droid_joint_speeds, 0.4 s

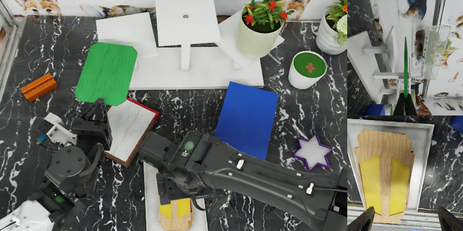R joints 61 102 79 -67 1 52, 156 -21 89, 0 -1 -100, 16 -99 1, 90. L joints -37 62 18 42 -31 -90, 316 179 213, 100 -9 -4, 4 -3 100, 3. Camera -17 6 836, 44 1 -90, 2 -100 -1

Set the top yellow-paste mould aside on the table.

[0.04, 0.03, -0.08, 0.09, 0.01, 0.09, 0.00, -0.01, 0.01, 0.00, 0.01, -0.01, 0.00, 1.00]
